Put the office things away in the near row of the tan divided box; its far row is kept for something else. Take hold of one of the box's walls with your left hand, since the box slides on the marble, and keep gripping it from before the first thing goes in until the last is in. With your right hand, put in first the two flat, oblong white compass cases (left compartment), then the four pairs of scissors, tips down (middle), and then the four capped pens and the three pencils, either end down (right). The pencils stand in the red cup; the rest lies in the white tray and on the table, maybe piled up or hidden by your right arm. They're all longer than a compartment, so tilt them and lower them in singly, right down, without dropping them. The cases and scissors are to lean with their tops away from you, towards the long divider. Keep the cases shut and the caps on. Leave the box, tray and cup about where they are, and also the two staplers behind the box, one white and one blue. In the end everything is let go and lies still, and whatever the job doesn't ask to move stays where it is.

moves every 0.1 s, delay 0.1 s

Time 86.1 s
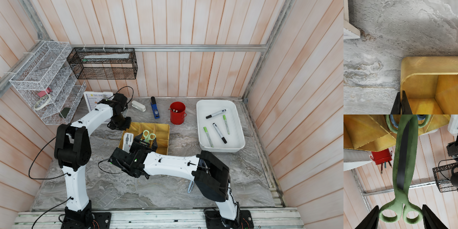C551 R469670361518528594409469527060 L428705394501598518600500493003

R493490502507502503490 L499504494
R494490501507503503490 L499504494
R495491501507503503490 L499504494
R495491501507503503490 L499504494
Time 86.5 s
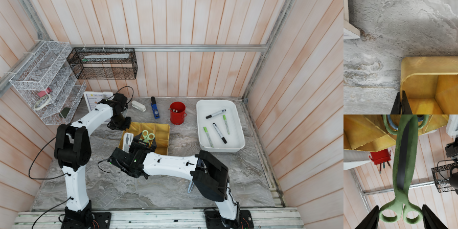C551 R468670361518527595409469526060 L428705394501598518600500493003

R495491501507503503490 L499504494
R495491501507502503490 L498504494
R494491501507502503490 L499504494
R495492501507503503490 L499504494
R496492500506503502490 L499504494
R496493500506503502490 L498504494
R496493500506503502490 L498504494
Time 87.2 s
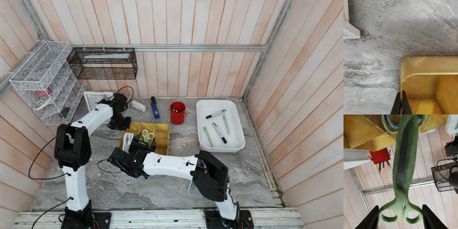C551 R468670361518526595408469526060 L428705394501598518600500493003

R495492501506503503490 L499504494
R495492501506503503490 L499504494
R495491501507502504490 L499504494
R495491501507502504490 L499504494
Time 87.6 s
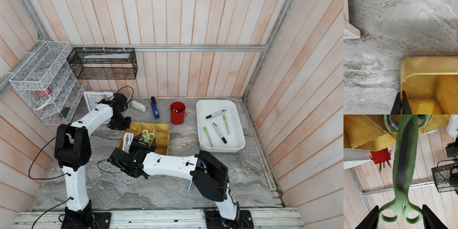C551 R468670361518527595408470526060 L428705394501598518600500493003

R495492501507503504490 L498504494
R496492500506503503490 L498504494
R497492500506503503490 L498504494
R496492500506503503490 L499504494
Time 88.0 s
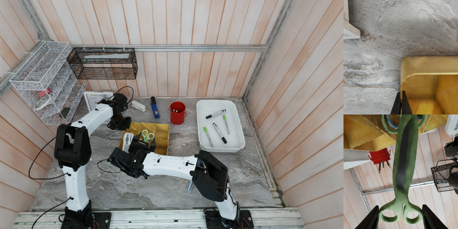C551 R468670361518526595408469526060 L428705394501598518600500493003

R496492500506503503490 L499504494
R496491500506503503490 L499504494
R495491500506503503490 L498504494
R495491501507502504490 L499504494
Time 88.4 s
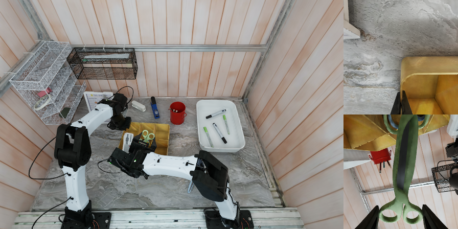C551 R468670361518527595408470526060 L428705394501598518600500493003

R495491501507502504490 L498504494
R495492501507502504490 L499504494
R496492500506503503490 L498504494
R497492500506503503490 L499504494
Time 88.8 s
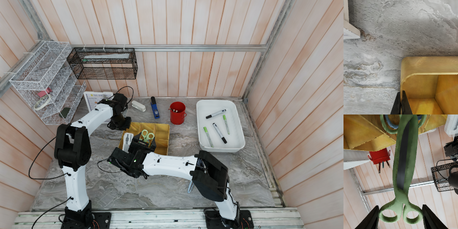C551 R468670361518526595409469526060 L428705394501598518600500493003

R497492500506503502490 L499504494
R496492500506503503490 L499504494
R496492500506503503490 L498504494
R496491500506503503490 L499504494
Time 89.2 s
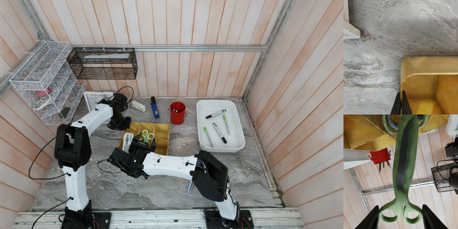C551 R468670361518526595408470526060 L428705394501598518600500493003

R495491501506503503490 L499504494
R495491501507502504490 L499504494
R495491501507502504490 L498504494
R495492501507502504490 L499504494
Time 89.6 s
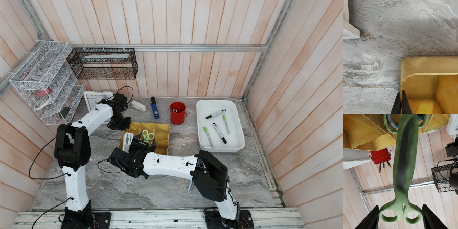C551 R468670361518526595408470526060 L428705394501598518600500493003

R496492500506503503490 L499504494
R497492500506503503490 L499504494
R497492500506503502490 L499504494
R496491500506503503490 L498504494
